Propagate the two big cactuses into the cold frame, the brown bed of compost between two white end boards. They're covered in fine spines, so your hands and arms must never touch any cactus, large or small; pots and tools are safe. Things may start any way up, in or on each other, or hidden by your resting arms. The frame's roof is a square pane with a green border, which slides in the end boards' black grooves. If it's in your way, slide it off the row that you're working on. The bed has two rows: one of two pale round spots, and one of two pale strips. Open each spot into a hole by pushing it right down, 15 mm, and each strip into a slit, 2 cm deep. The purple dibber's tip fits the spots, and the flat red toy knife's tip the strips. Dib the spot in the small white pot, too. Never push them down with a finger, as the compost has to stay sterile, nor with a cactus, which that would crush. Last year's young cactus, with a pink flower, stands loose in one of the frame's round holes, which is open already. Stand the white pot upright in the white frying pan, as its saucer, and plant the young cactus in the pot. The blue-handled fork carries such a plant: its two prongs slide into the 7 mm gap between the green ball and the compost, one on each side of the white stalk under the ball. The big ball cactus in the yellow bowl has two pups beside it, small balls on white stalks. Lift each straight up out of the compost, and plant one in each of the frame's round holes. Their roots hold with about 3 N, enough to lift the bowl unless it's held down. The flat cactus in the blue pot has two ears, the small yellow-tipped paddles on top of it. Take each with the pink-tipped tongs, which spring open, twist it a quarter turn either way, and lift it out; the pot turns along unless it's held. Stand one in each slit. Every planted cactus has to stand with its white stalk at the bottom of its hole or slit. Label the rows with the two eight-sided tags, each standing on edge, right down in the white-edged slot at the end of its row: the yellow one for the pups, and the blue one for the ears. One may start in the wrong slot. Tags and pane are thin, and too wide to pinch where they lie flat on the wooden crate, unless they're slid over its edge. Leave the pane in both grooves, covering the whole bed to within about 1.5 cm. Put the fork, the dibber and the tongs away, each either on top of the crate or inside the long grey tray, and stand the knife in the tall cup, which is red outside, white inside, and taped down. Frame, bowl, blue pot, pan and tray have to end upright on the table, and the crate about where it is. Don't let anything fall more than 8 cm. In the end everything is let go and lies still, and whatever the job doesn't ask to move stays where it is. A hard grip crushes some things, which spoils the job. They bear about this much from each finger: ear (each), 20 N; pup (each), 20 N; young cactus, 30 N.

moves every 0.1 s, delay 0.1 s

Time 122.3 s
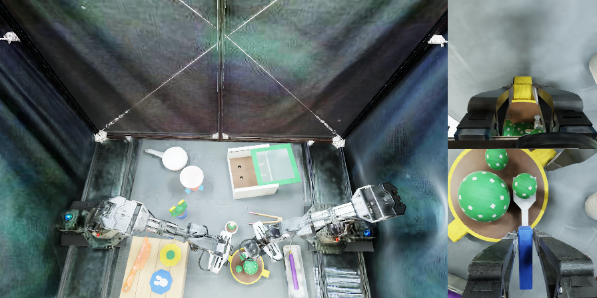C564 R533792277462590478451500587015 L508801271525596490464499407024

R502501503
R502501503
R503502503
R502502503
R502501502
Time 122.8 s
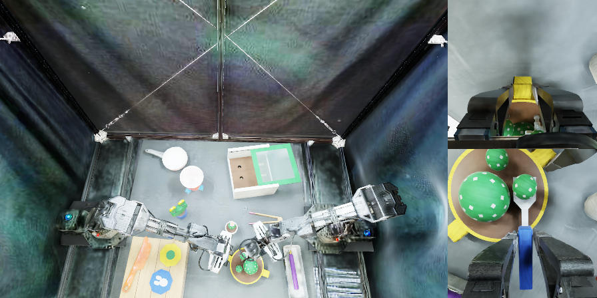C564 R533792277461590478451500587015 L508801271525596490464499407024

hold
hold
hold
hold
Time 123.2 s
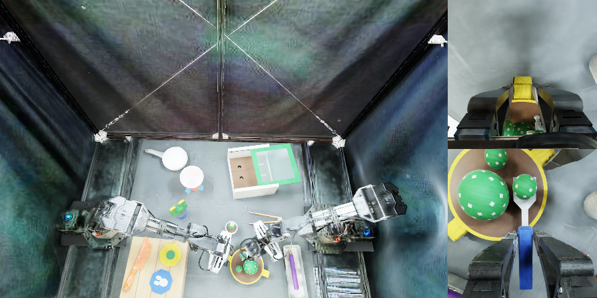C564 R534792278461590478451500587015 L508801271525596490464499407024

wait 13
R500492502500502499490
R502485505501504499490
R506477514501511500490
R509474522500517501490
R512474528500520501490
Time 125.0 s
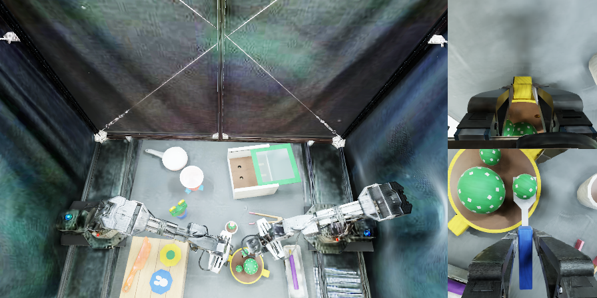C564 R536787280461590482459501591015 L508801271525596490465499407024

R515477531501522501490
R512480530501522500490
R509482529501522500490
R502483528501522500490
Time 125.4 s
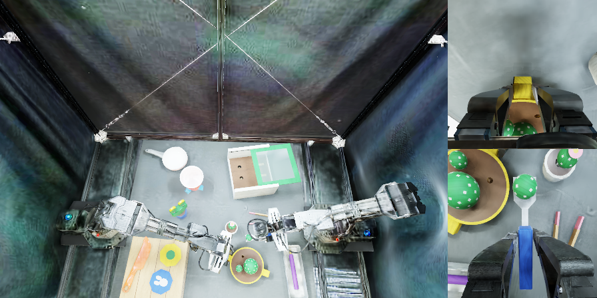C564 R540779290456590493486501599015 L508801271525596490465499406024

R496482527501522500490
R487481525501522501490
R483481525501522501490
R476483524501522501490
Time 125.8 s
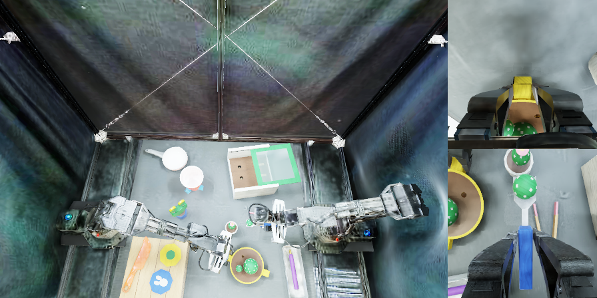C564 R540773299456590505515501599015 L508801271525596490465499406024

R472485524501522501490
R468488524501522500490
R465489524502522501490
R463492523502523501490
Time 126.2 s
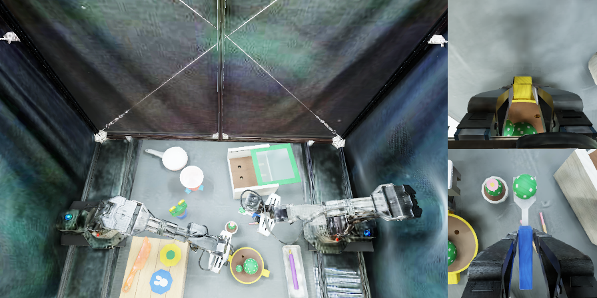C564 R531769307460590517542501591015 L508801271525596490465499406024

R462494522501522501490
R462496523501522500490
R463497524501523501490
R467499524502523501490
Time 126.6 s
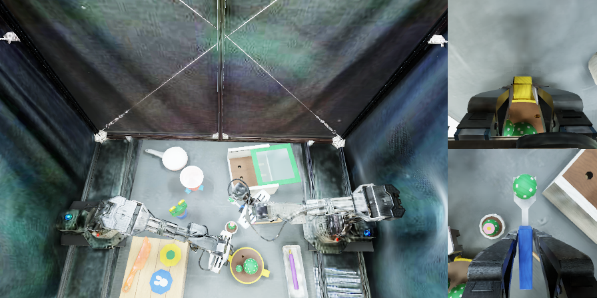C564 R519769314467590528566501575015 L508801271525596490465499406024

R469499523502522501490
R473500524502522501490
R475501525502522501490
R479502526502523501490
